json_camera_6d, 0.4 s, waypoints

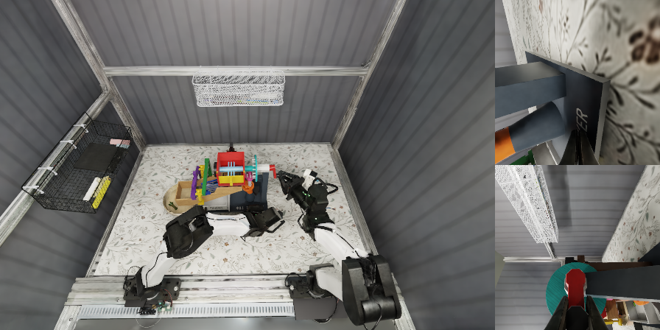R 135 39 808, -54 -64 55, 1 64 77, 17. L 36 204 959, 0 -23 97, 2 97 23, 0. Camera 894, -1 -63 -78
{"right": {"position": [0.135, 0.039, 0.808], "rotation": [0.844, -0.416, 0.339, 0.010, 0.643, 0.766], "gripper": 0.017}, "left": {"position": [0.036, 0.204, 0.959], "rotation": [1.000, -0.019, -0.001, 0.019, 0.972, 0.234], "gripper": 0.000}}

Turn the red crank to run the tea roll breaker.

{"right": {"position": [0.135, 0.046, 0.832], "rotation": [0.848, -0.413, 0.332, 0.001, 0.628, 0.778], "gripper": 0.001}, "left": {"position": [0.034, 0.212, 0.964], "rotation": [1.000, -0.007, 0.001, 0.007, 0.980, 0.197], "gripper": 0.000}}
